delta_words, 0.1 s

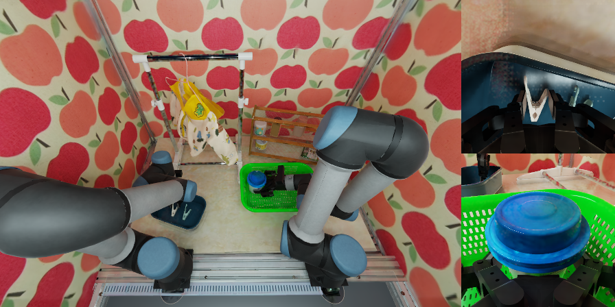R 120 840 505, -88 43 23, 25 0 97, 85. L -289 861 403, 1 97 -26, 100 0 1, 30. Camera 893, -1 76 65, 100 2 0

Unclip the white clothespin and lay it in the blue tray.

R tipaway 0 open 1 L open 14
